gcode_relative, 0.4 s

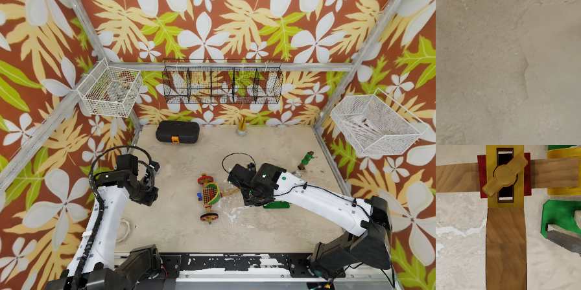R 211 -86 146, 25 -14 -96, 9 -98 16, 13. L 221 324 140, 24 -9 -97, -35 -94 0, 32. Camera -50 65 799, 63 0 -78, 0 -100 0

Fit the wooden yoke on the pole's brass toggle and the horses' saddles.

T1 G91 G1 X0.5 Y-46.6 Z-0.6 A0.5 B-0.2 C-1.7 S0.0
T2 G91 G1 X0.0 Y0.0 Z0.0 A0.0 B0.0 C0.0 S31.8
